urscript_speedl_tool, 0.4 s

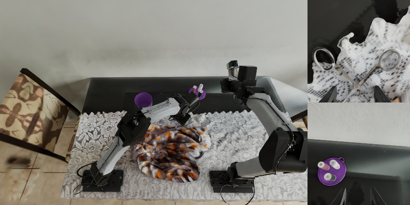R 361 681 522, -3 67 74, 100 -3 7, 35. L 132 855 390, 12 98 13, 74 0 -68, 51. Camera 869, -2 86 51, 100 2 0

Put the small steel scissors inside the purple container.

speedl(in_tool([0.000, 0.000, 0.000, 0.00, 0.00, 0.00]), a=5) # right
rq_move(156) # right
speedl(in_tool([-0.001, 0.000, 0.011, 0.01, -0.01, 0.00]), a=5) # left
rq_move(189) # left
